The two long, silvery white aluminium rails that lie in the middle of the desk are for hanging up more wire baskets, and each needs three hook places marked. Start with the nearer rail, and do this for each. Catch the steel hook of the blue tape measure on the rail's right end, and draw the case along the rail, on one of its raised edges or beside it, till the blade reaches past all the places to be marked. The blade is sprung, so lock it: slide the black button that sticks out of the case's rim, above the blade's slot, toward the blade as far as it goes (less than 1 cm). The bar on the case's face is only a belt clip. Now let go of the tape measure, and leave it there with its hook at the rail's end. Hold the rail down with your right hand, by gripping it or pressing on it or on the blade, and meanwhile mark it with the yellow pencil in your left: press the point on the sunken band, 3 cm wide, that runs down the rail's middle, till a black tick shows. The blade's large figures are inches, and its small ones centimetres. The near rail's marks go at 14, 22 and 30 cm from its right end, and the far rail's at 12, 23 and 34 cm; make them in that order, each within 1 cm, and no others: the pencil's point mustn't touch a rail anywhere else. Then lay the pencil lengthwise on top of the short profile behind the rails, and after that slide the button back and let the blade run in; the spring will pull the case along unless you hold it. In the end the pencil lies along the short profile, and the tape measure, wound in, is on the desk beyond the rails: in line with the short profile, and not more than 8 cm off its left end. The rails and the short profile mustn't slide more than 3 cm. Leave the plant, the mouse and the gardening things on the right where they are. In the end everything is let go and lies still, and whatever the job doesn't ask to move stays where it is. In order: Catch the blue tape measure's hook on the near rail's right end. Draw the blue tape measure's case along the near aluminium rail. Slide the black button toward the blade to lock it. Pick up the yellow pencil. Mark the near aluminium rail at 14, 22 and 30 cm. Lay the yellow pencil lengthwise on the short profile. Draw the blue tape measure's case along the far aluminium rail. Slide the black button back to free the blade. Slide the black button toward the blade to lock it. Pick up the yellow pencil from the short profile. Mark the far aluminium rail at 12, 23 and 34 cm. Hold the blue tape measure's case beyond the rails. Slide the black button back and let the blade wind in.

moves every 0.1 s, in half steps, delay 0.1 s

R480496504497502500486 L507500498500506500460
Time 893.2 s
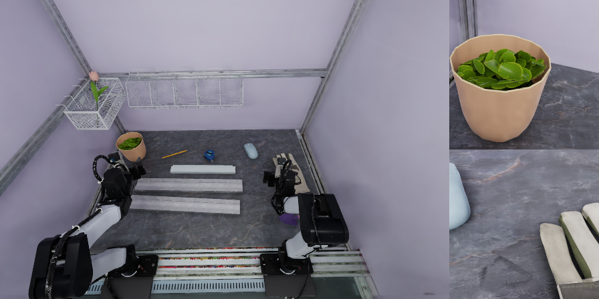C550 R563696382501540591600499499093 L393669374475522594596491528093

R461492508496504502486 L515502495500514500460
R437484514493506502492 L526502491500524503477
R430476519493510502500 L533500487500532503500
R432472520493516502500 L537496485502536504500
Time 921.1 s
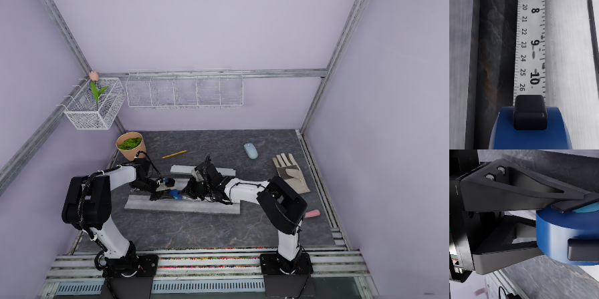C550 R449687344413549503549587496000 L439705349571570499495504400028

R449506524505504504500 L452496487492502501490
R455500524506504505500 L459498486492502501490
R459494525508504507500 L465498485490502502490
R466492523509504508500 L471498485490500502490
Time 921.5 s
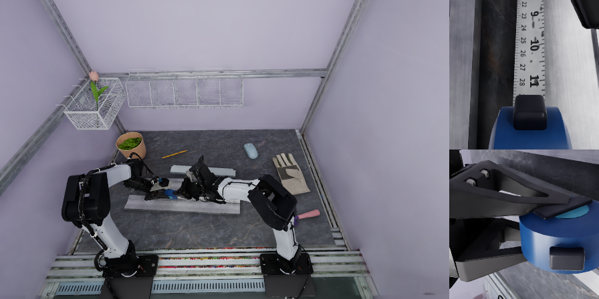C550 R444690344413550501550587495000 L434705350572569499494505400028

R469494523509504508500 L472498486489500504490
R470494522508504507500 L469500486489500504490
R466496523509504508500 L467500487489500504490
R465494525509502508500 L467500487489498504490
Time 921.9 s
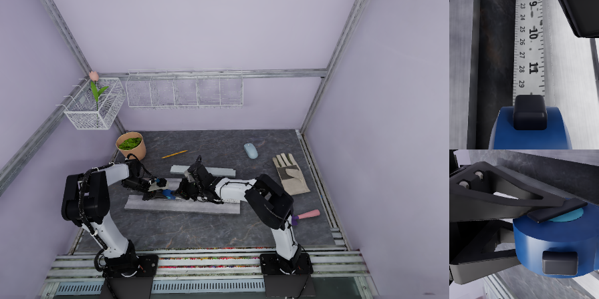C550 R442691345413550502550586494000 L432706350572569499494505400028

R469494523509502508500 L469500486490498505490
R475490523509504508500 L475500486489500506490
R479488521509504508500 L481500486489500506490
R480486520509504508500 L482500487488500505490
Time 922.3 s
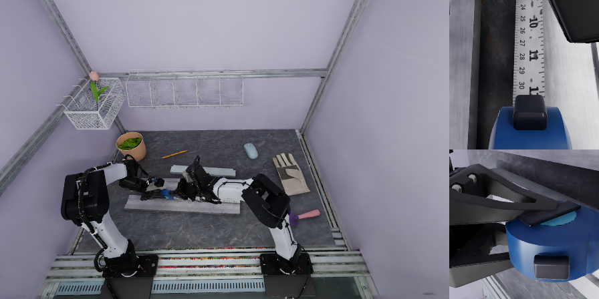C550 R441692345414550502550586494000 L430706350573569499494505400028

R481486521509502508500 L483500485488498505490
R481486521509502508500 L483500485488498505490
R484488518508502507500 L485500487490498505490
R489492512506502505500 L489500488492500503490
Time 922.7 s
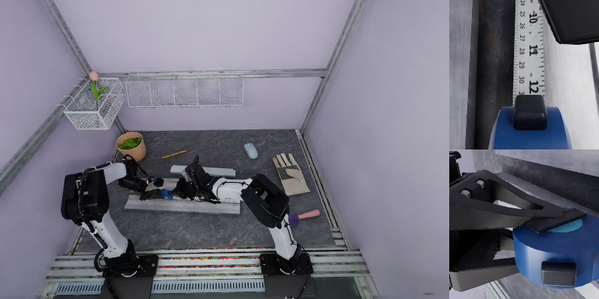C550 R439691347412548503548588496000 L429705349572570498494503400028

R496496507 L495500490493500502490
L500500494
hold
hold
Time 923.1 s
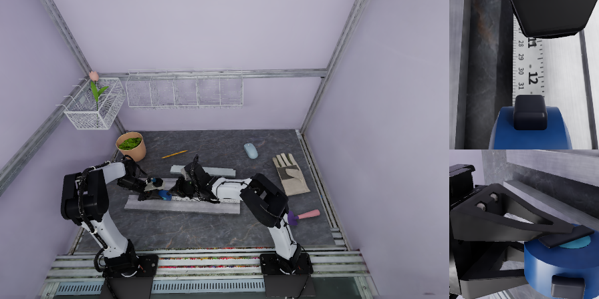C550 R438690347412547505547588497000 L428705348571570496494500400028

hold
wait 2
R490510502
R479516506
R464524508
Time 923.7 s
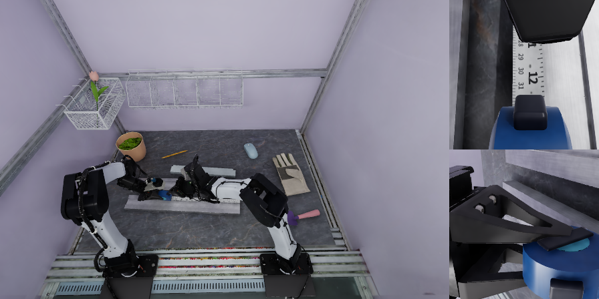C550 R437691348412547505547588497000 L428705348571570496494500400028

R455526506
R466516499
R480504498
R494496498
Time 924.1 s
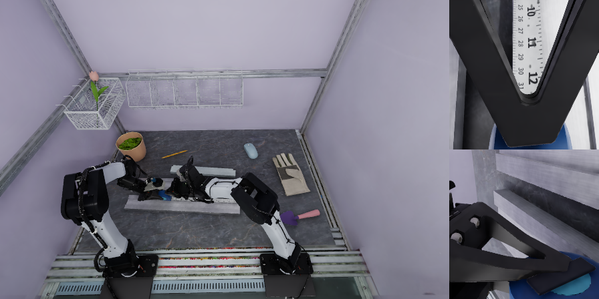C550 R432696349412548504548588497000 L428705348571570496494500400028

R496492502
R497494500
R497494500
R498496499
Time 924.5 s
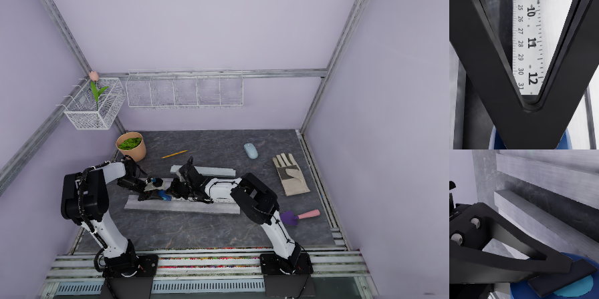C550 R432696349412548505547588497000 L428705348571570496494500400028

R500498500
R511514499
R521528497
R532544497
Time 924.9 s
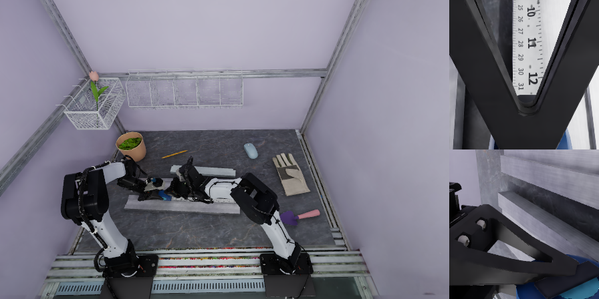C550 R431695349411546505546589498000 L428705348571570496494500400028

R542556495
R537550495497498495500
R532548494495500490500
R528546493494500489500
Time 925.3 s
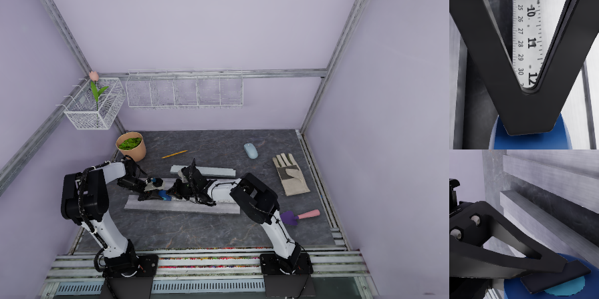C550 R433697349409542506542591500000 L428706348571570496494500400028

R528546493492500488500
R528546493493500486500
R528546493493500486500
R525544493493500486500
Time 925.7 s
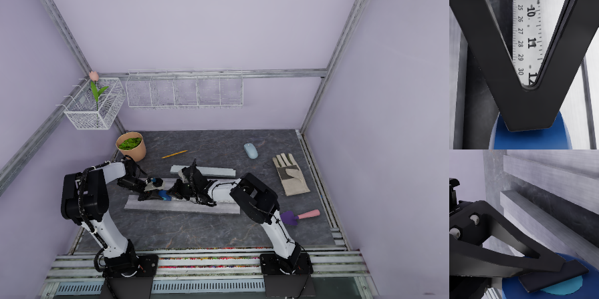C550 R433697349409541506542591501000 L428706348571570496494500400028

R522542493491500486500
R522536493491500486500
R519528493492502488500
R528506490492502488500
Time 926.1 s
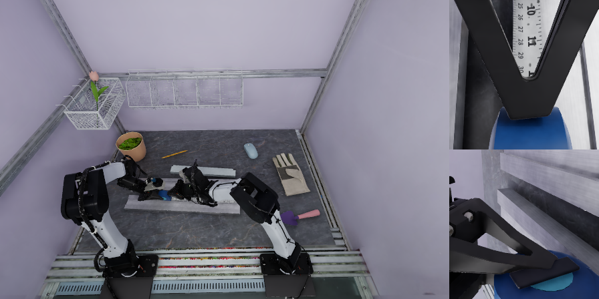C550 R434698349409541505541591501000 L428706348571570496494500400028

R536486486492502488500
R539476486492502488500
R524454491
R494420500509498511500
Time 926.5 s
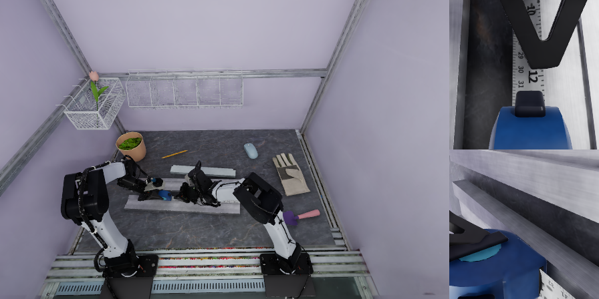C550 R443706346417555502555583491000 L428706348571570496494500400028

R478404507517498520500
R472410510517498523500
R472420510516498522500
R472422510516498522500
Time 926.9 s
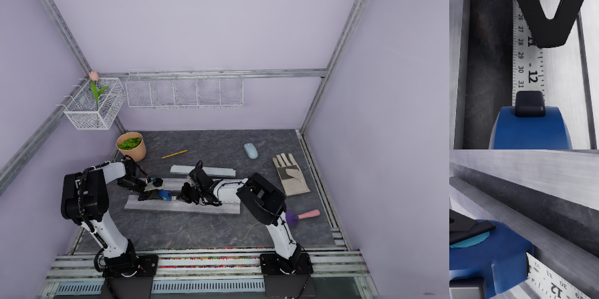C550 R444703346417555502555583491000 L428706348571570496494500400028

R472422510516498522500
R474424512514498520500
R478436513513498519500
R481456510509498514500
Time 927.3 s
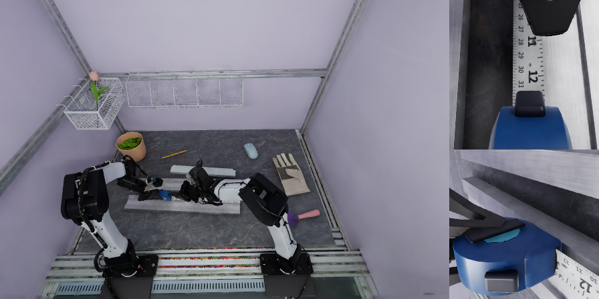C550 R443698346414551504551586494000 L428706348571570496494500400028

R486476507505498507500
R492490501
R497498497
R498504496
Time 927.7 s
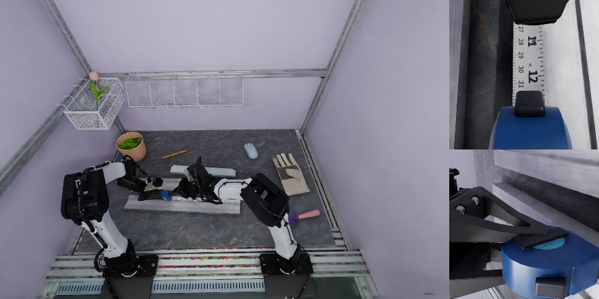C550 R441693348412547505547588498000 L428706348571570496494500400028

R500506494
R501506496
R500506497
R500506497
R500506497
R501508498
R501508498
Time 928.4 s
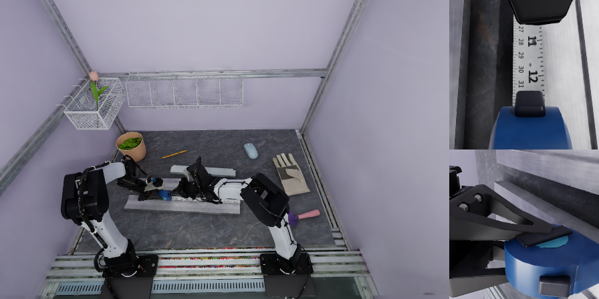C550 R441693348412547505547588498000 L428706348571570496494500400028

R501506498
R501506498
R500504500
R500504500
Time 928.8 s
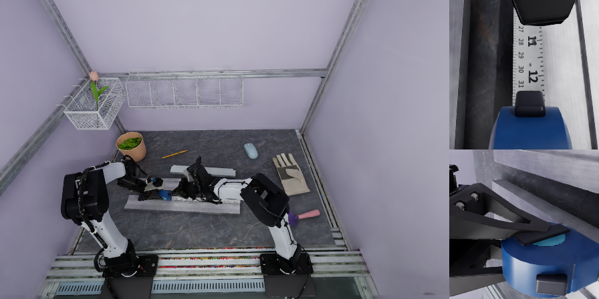C550 R441693348412547504547588497000 L428706348571570496494500400028

R500504500 L501500498500500500523
L501500498500500500523
L501500498500500500521
hold
hold
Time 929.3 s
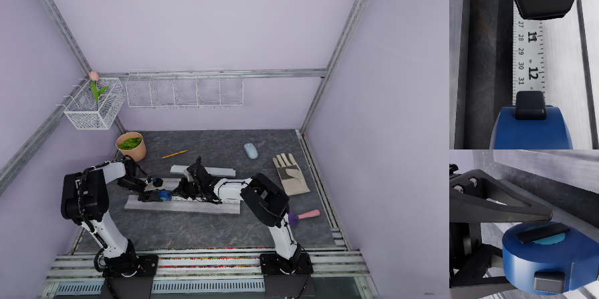C550 R441693348412547504547588497000 L428706349570571496494500400050

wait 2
R518502497 L500482500500500503500
R537502495501500498500 L496468502502500510500
R566502489502498494500 L490446502501500517500
R587492486505498494500 L485428505503500524500
R597476490508498497500 L483418507503500527500
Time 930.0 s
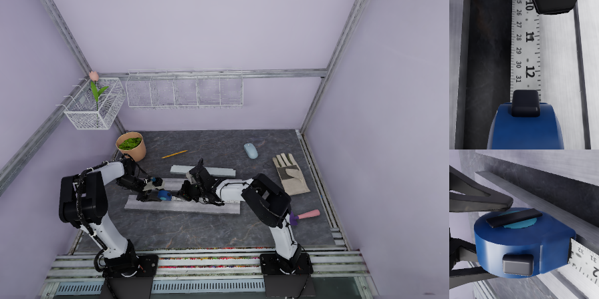C550 R446696345414551503550586497000 L427702348567574497495500400051

R569476494507498498500 L489442501498500520500
R569486489505496497500 L492458512495496514500
R578498484504496493500 L496468526492494512500
R598506474504494490500 L497464546496492510500
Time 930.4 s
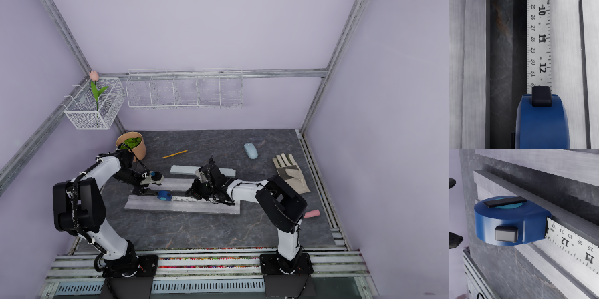C550 R457693345414551505551586501000 L425693351560580500496503400051

R578500484504496493500 L500474540496492507500
R576498484504496493500 L502490549493488502500
R579506479504494493500 L505500563491486498500
R597512471502494491500 L507500586494484495500
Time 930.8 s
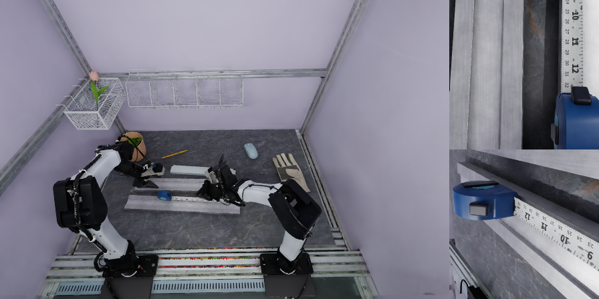C550 R470693343417555505555583504000 L425688359558582503501502400051

R578510478501496493500 L507498570497488495500
R576510477501494493500 L510496573501486493492
R579514474501494493500 L515494580502484489492
R593518467501492490500 L519494599503484487495
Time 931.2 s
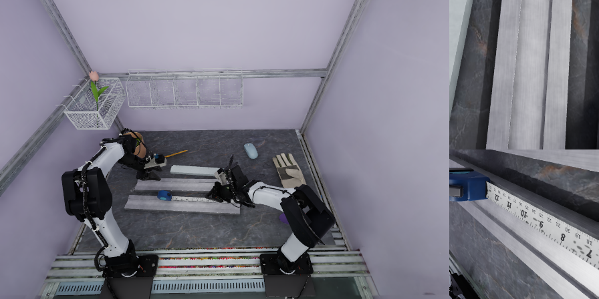C550 R482694342418558505558581506000 L425689370558581506509501400043

R576516474499494492500 L518496582504488490500
R573516471501492493500 L518500582503486487500
R579522465499492492500 L518500585503484487500
R593528462499492492500 L519502602505482486500
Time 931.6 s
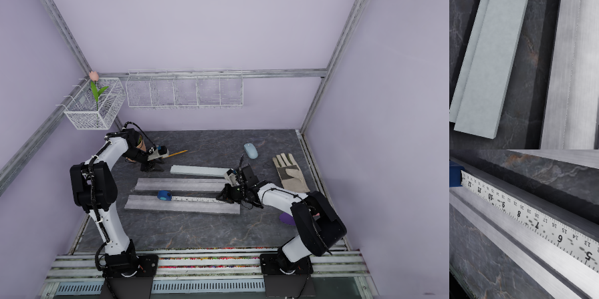C550 R492695341420560506561579509000 L426689380560580509515500401043

R573522466498494493500 L518502582505488488500
R569522465498492493500 L519506581505488488500
R568524462498490493500 L518506585503486487500
R581526459498492493500 L518510601505484486500
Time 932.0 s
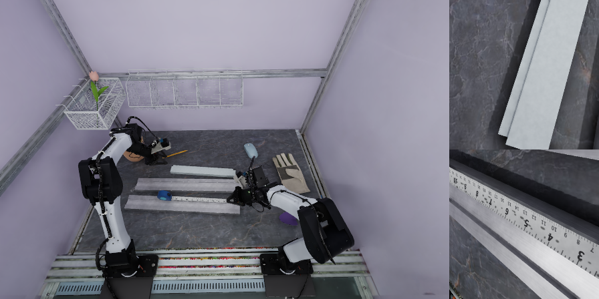C550 R505698339423564506564576511000 L427691393561577515524500403043

R564522463497492495500 L516510581503488487500
R543516460496492499500 L519516578503488487500
R527512463494492500500 L519516581505488488500
R525510466494494500500 L521516591506486487500
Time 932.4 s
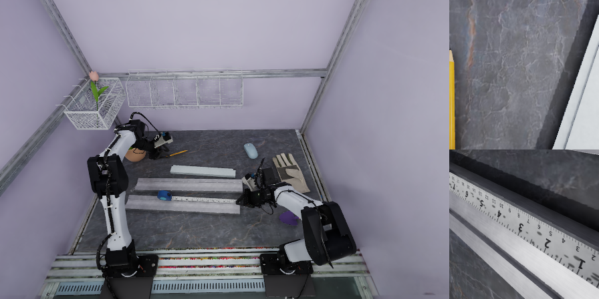C550 R513700338425566506566574514000 L427693405563575520532499405043

R522508472494496500500 L520518577505488488500
R514506472493496502500 L517526560504492490500
R507504474493498502500 L514528547504494493500
R503502476493498502500 L514528544507496492500
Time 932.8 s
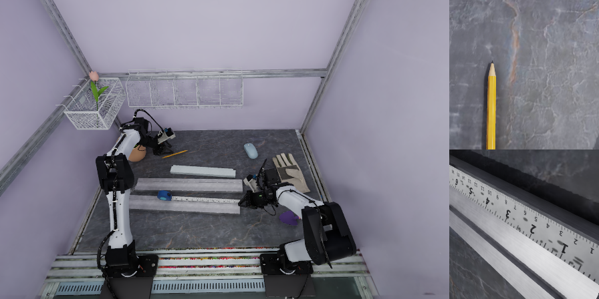C550 R515701337426567505567573515000 L428697413563574524537498407043

R504502477492500503500 L514526539507498492500
R503502479492500503500 L515522537508500494500
R503502481495500503500 L514516536508500494500
R502502489 L515510529508502494500
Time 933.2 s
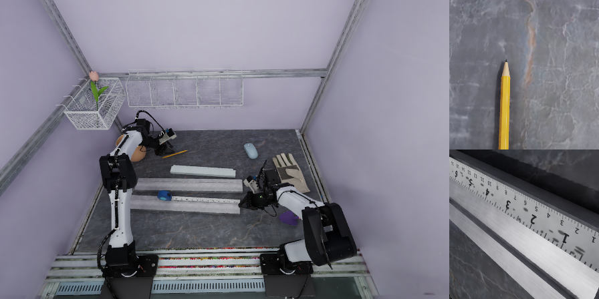C550 R516701335425566504566574514000 L429701416563573525539497408043

R502500494 L514512526507502495500
L513516522507502495500
L513520522507502495500
L513520519507504495500
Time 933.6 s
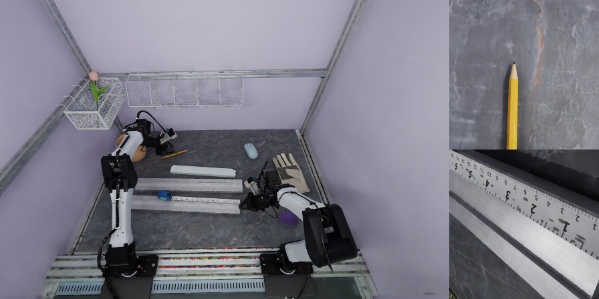C550 R516701334425566503566574513000 L429702417563573526540498408043

L514520518507504495500
L514520515505504497500
L514516512505504497500
L514516512504504495500
